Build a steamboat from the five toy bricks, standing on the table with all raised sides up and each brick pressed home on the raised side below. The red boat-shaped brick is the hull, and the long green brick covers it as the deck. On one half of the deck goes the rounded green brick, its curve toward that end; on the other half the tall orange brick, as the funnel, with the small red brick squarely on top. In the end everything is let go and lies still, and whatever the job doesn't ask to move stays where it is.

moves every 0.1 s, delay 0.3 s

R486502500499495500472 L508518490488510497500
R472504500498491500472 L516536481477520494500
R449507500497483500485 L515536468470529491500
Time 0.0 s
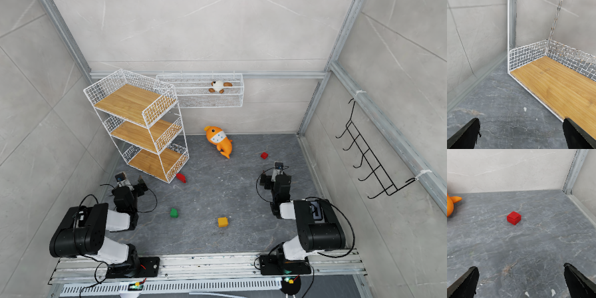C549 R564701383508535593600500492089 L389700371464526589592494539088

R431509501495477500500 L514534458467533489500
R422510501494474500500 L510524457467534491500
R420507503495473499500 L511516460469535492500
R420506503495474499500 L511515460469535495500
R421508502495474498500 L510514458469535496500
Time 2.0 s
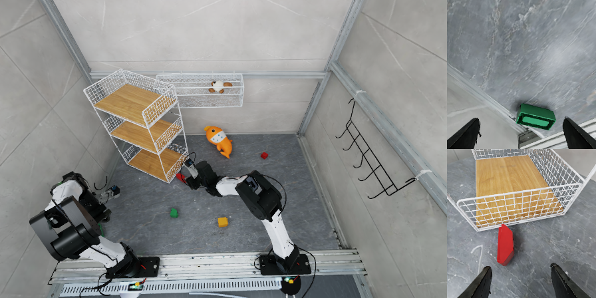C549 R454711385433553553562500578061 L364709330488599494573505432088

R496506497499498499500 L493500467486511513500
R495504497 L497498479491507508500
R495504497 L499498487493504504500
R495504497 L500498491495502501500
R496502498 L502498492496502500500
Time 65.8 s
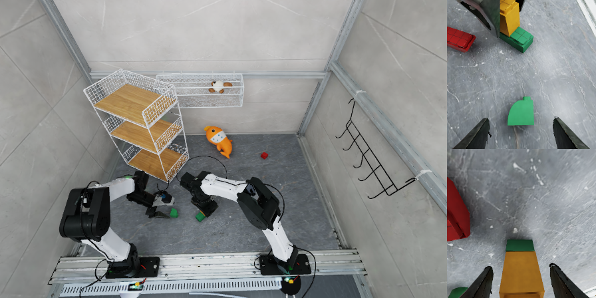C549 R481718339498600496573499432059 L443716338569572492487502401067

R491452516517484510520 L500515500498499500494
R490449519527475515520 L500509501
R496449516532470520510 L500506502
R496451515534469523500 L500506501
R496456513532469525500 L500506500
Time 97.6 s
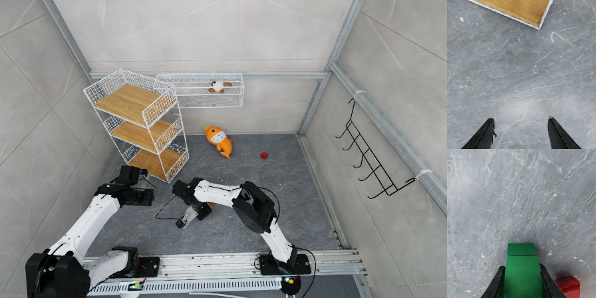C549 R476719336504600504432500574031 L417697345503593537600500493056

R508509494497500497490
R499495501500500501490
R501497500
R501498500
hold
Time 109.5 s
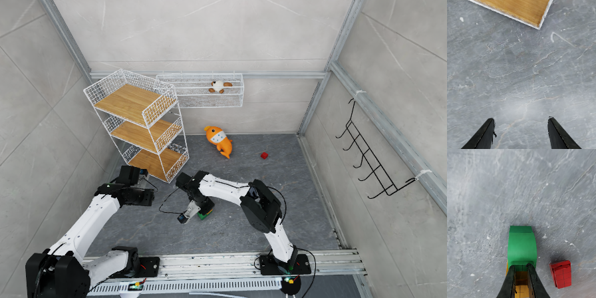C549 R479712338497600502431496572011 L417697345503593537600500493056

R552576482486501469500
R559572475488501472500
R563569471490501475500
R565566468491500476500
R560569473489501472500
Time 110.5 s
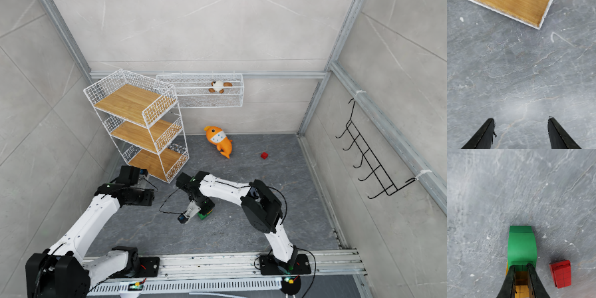C549 R478712338500600500431500572011 L417697345503593537600500493056

R562569471490501475500
R565565468491500476500
R560569473489501472500
R556573478486501468500
R550576484484501465500
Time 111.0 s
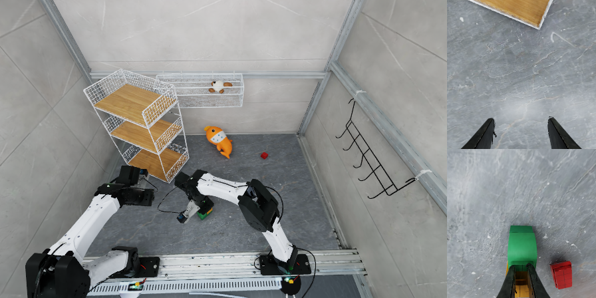C549 R478712338498600501431498572011 L417697345503593537600500493056

R545580488484501466500
R551576482486501469500
R559572475488501472500
R562569471490501475500
R565565468491500476500
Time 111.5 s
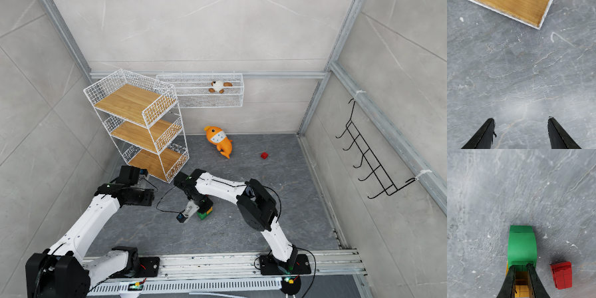C549 R478712339503600498431504572011 L417697345503593537600500493056

R560569473489501472500
R556573478486501468500
R550576483484501465500
R544580488484501466500
R551576482486501468500
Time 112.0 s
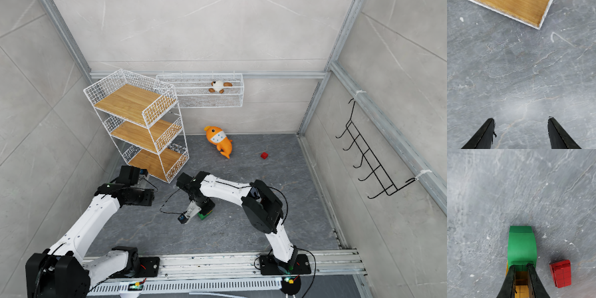C549 R479712338497600502431497572011 L417697345503593537600500493056

R559572475488501472500
R542551481493501482500
R524529488497500491500
R510512494499500496500
R497497499501500502500
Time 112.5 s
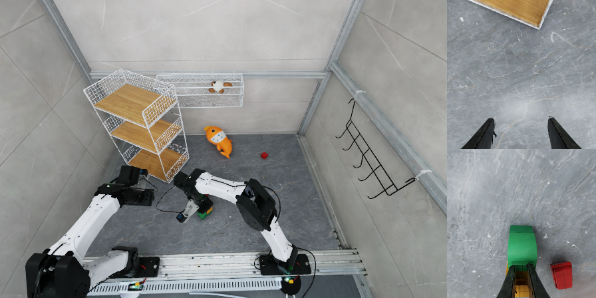C549 R478712338501600500431501572011 L417697345503593537600500493056

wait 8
R510516496498501494500
R520530493495501489500
R531545489492501482500
R543561484490500476500
R545573486487500472500
R547584489485500468500
R552577483486500470500
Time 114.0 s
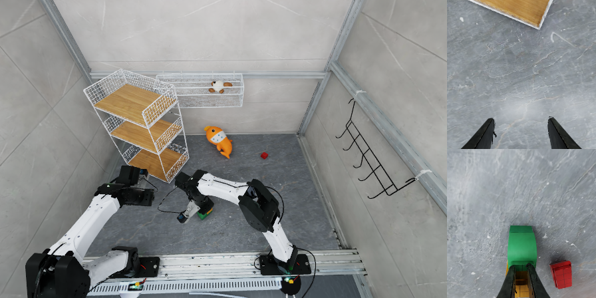C549 R478712338500600500431500572011 L417697345503593537600500493056

R559573475488500472500
R563569471491500475500
R565566468492500476500
R560569474489501472500
R555573479486501467500
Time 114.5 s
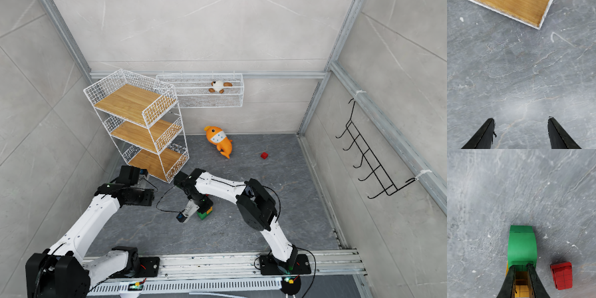C549 R478712338500600499431501572011 L417697345503593537600500493056

R550577484484501465500
R545580489484501466500
R551576482486501469500
R559573475488501472500
R562569471490500475500
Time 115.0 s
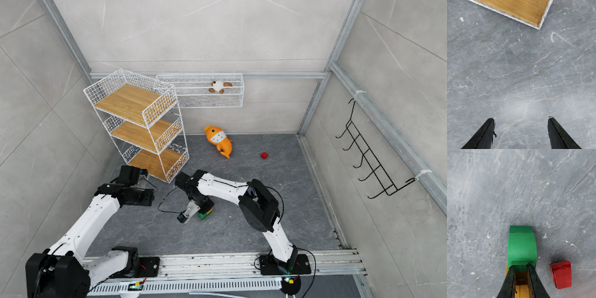C549 R478712338502600499431503572011 L417697345503593537600500493056

R565566468492500476500
R560569474489501472500
R555573479486501468500
R550577484484501466500
R545580489484501466500
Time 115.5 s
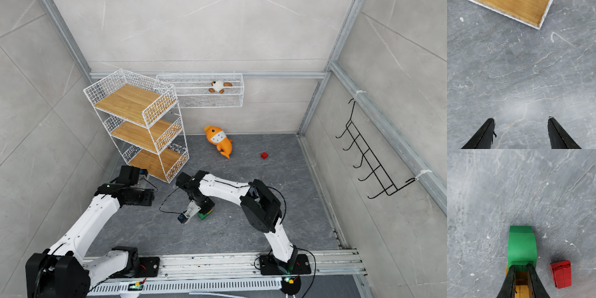C549 R479712338497600502431496572011 L417697345503593537600500493056

R551576482486501469500
R559573475488501471500
R562569471490500475500
R565566468492500476500
R560569474489501472500
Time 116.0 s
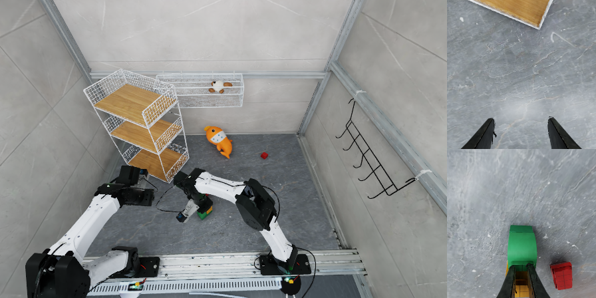C549 R478712339503600498431503572011 L417697345503593537600500493056

R555573479486501468500
R549577484484501466500
R544580489484501466500
R551576483486501469500
R559573475488501472500
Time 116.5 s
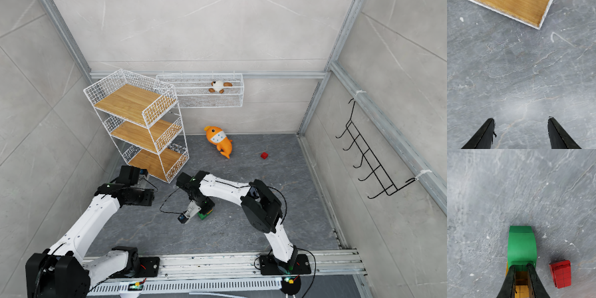C549 R478712338500600500431500572011 L417697345503593537600500493056

R562569471491501475500
R564566468492500476500
R559569474489501472500
R555573479486501468500
R549577484484501466500
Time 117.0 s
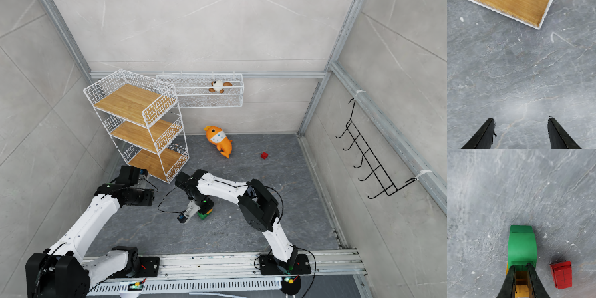C549 R479712338498600501431498572011 L417697345503593537600500493056

R544580489484501466500
R551576482486501469500
R559573475488501472500
R562569471491501475500
R564566468492501476500
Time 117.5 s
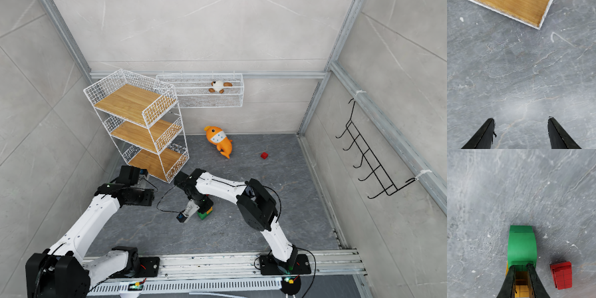C549 R478712339504600498431504572011 L417697345503593537600500493056

R559570474489501472500
R555573479486501468500
R549577484484501466500
R544580489484501466500
R551576482486501469500
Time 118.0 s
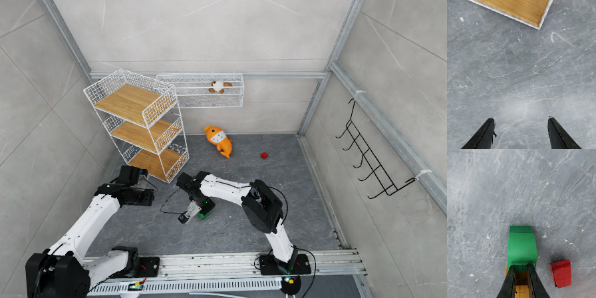C549 R479712338498600501431497572011 L417697345503593537600500493056

R558573475488501472500
R562569471491501475500
R564566468492501476500
R559570474489501472500
R555573479486501468500
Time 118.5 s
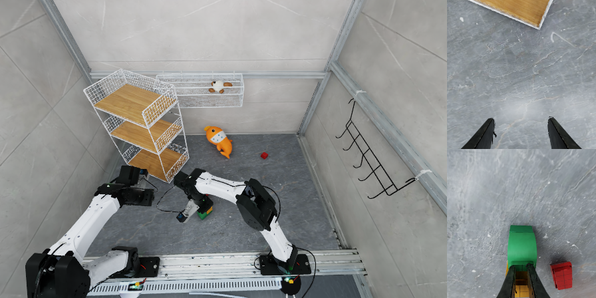C549 R478712338501600499431501572011 L417697345503593537600500493056

R549577484484501466500
R544580489484501466500
R551576482486501469500
R558573475488501472500
R542551481493501483500
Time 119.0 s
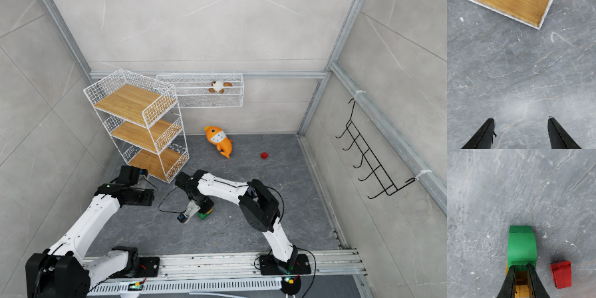C549 R478712339503600499431503572011 L417697345503593537600500493056

R524529488497501491500
R509512494499500497500
R497497499501500502500
hold
R500502499
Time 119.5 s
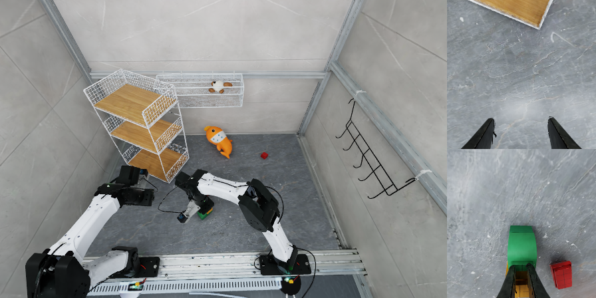C549 R478712338500600500431500572011 L417697345503593537600500493056

R500502499
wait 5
R510516497498501494500
R519530494495501489500
R531545489493500483500
R542560484490500476500
R544573486488500472500
R546583489486500468500
R551577483486500470500
R558573476488500472500
R562569472490500475500
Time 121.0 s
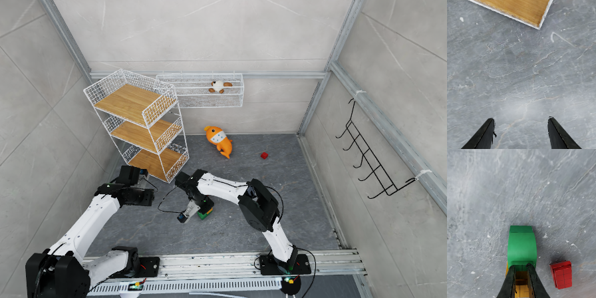C549 R478712339502600498431503572011 L417697345503593537600500493056

R564566468492500476500
R559569474489500473500
R555573479486500468500
R549577485484501466500
R544580489484500466500
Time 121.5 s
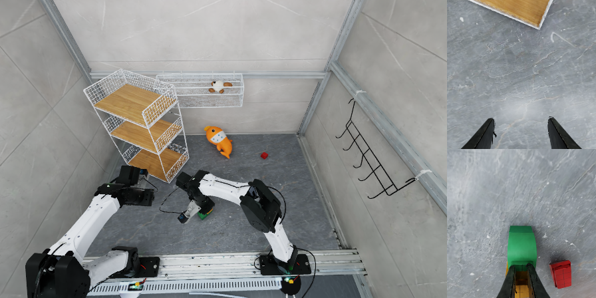C549 R479712338497600502430497572011 L417697345503593537600500493056

R551576483486500469500
R558573475488500472500
R562569471491500475500
R564566468492500476500
R559569474489501473500
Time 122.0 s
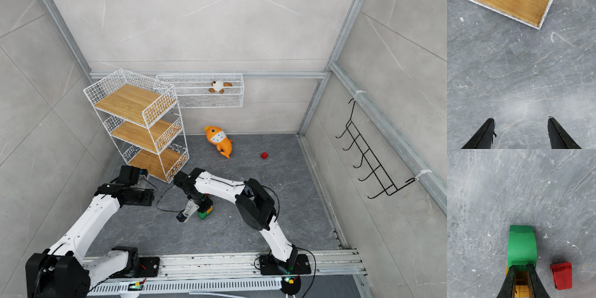C549 R478712339503600498430504572011 L417697345503593537600500493056

R555573479486501468500
R549577484484501466500
R544580489484501466500
R551576482486501469500
R558573475488501472500
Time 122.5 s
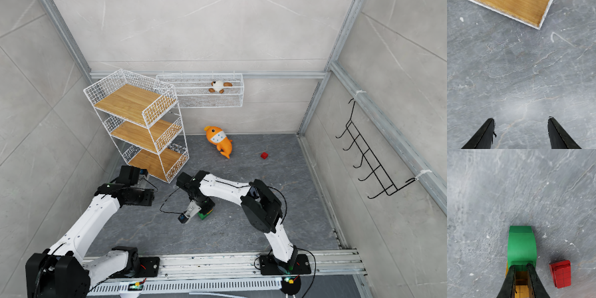C549 R478712338500600500430500572011 L417697345503593537600500493056

R562569471491500475500
R564566468492500476500
R559569474489501472500
R555573479486501468500
R549576484484501466500
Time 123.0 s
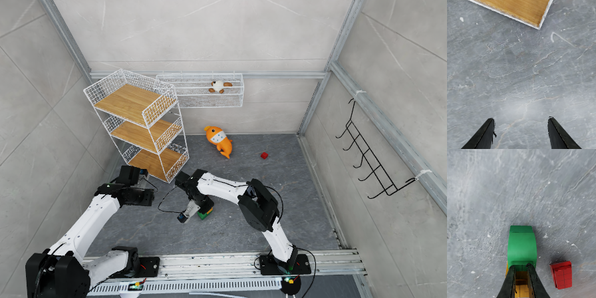C549 R479712338498600501430498572011 L417697345503593537600500493056

R544580489484501466500
R551576482486501469500
R558573475488501472500
R562569471491501475500
R564566468492500476500
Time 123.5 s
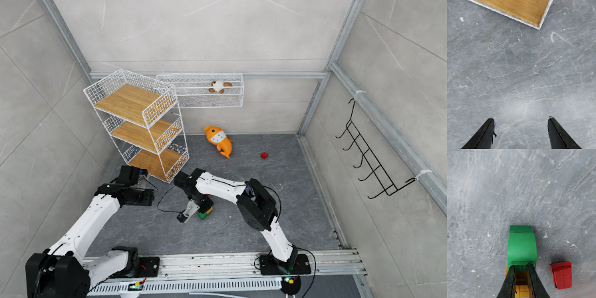C549 R478712339504600498430504572011 L417697345503593537600500493056

R559569473489501473500
R555573479486501468500
R549577484484501466500
R544580489484501466500
R551576482486501469500
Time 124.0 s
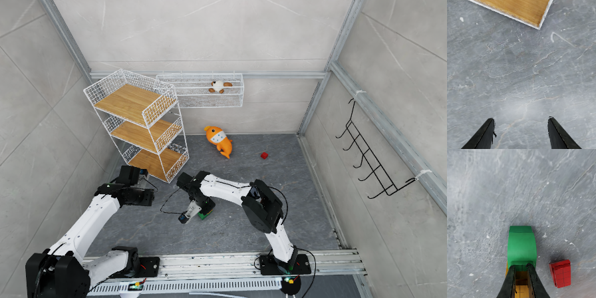C549 R479712338498600502430497572011 L417697345503593537600500493057

R558572475488501472500
R562569471490501475500
R564566468492501476500
R559569473489501473500
R555573478486501468500
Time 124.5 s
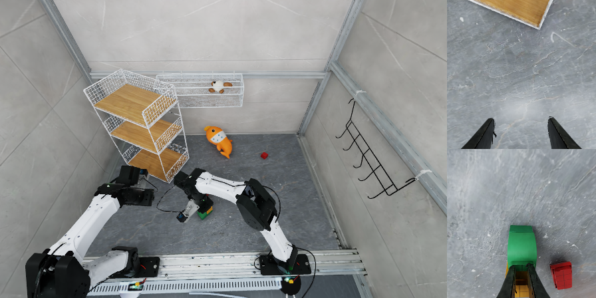C549 R479712339501600499430501572011 L417697345503593537600500493057

R549577484484501466500
R544580489484501466500
R551576482486501469500
R558572475488501472500
R562569471490501475500
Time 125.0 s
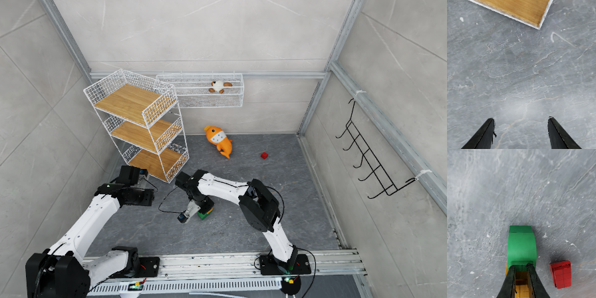C549 R478712339502600499430503572011 L417697345503593537600500493057

R564566468491501476500
R559569473489501473500
R555573478486501468500
R549576484484501466500
R544580489484501466500
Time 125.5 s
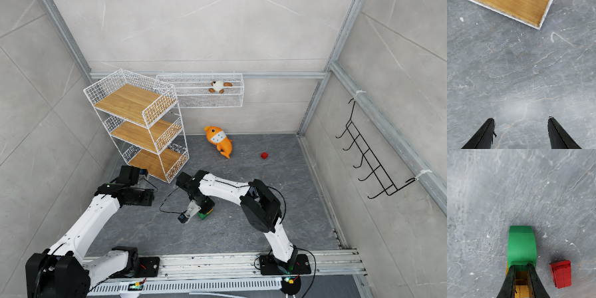C549 R479712338497600502430497572011 L417697345503593537600500493057

R551576482486501469500
R558572475488501472500
R542551480493501483500
R524529487497500492500
R510512493498500497500
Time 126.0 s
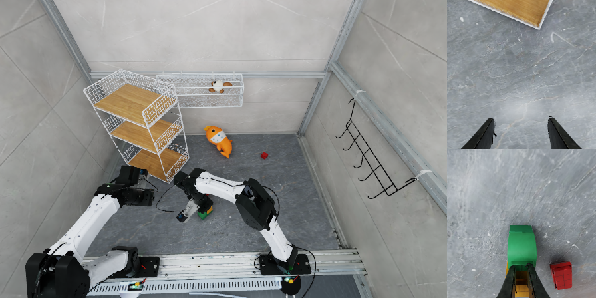C549 R478712339503600498430503572011 L417697345503593537600500493057

R497497498500500502500
R499500498
R500501497
R500501498
R500501498
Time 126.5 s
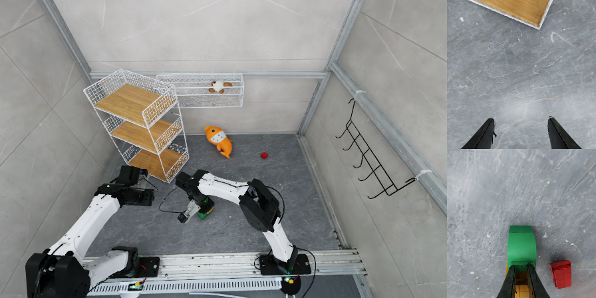C549 R479712339500600500430500572011 L417697345503593537600500493057

R500501498
R500501498
R500501498
R501502498
R510516496497501494500
R520530493495500489500
R531545488492500482500
R543560484490500476500
R546573486487500471500
R547583488485500468500
R552577482486500470500
R559573475488500472500
R563569471490500475500
R565566468491500476500
R560569473489500472500
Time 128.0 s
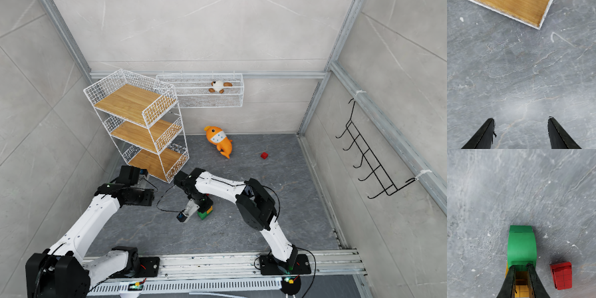C549 R478712339502600498430503571011 L417697345503593537600500493057

R556573478486501468500
R550577484484501466500
R545580489484501466500
R552576482486500468500
R559572475488500471500
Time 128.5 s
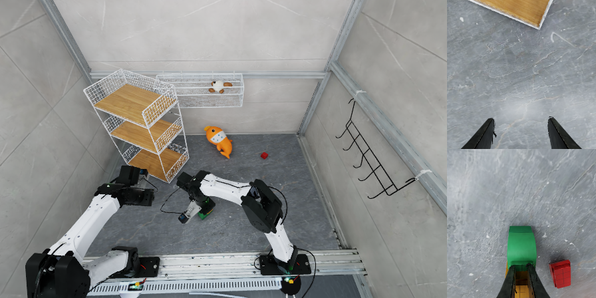C549 R479712339499600500430499571011 L417697345503593537600500493057

R563569471490500475500
R565566468492500476500
R560569473489500472500
R556573478486501467500
R550576484484501465500
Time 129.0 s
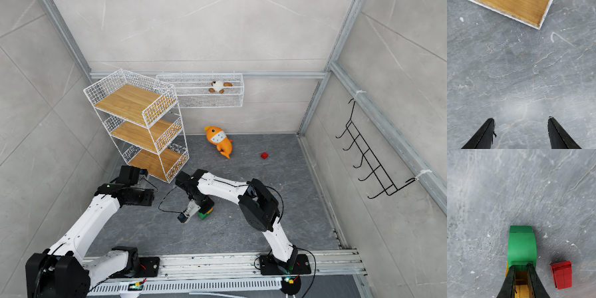C549 R479712338498600501430498571011 L417697345503593537600500493057

R545580489484501466500
R552576482486501469500
R559572475488501472500
R563569471490500475500
R565566468491500476500
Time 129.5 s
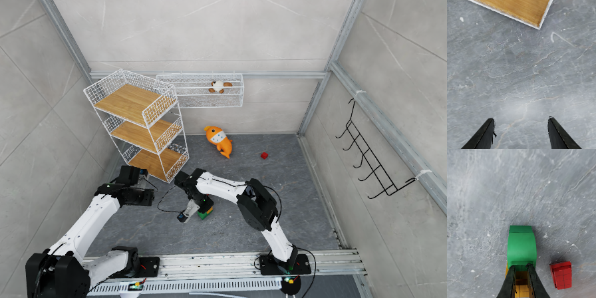C549 R478712339503600498430504571011 L417697345503593537600500493057

R560569473489501472500
R556573478486501468500
R550576484484501465500
R545580489484501466500
R552576482486501468500
